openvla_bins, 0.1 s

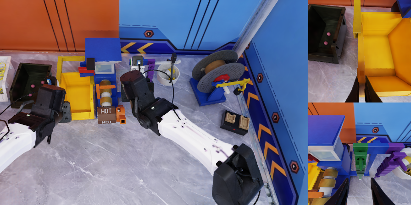R -68 -75 789, -19 -50 85, 98 -5 19, 42. L -332 18 809, -18 -19 97, 98 -6 17, 10. Camera 847, 14 -50 -85

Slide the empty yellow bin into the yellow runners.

128 128 128 128 128 128 115 128 126 129 128 128 128 0
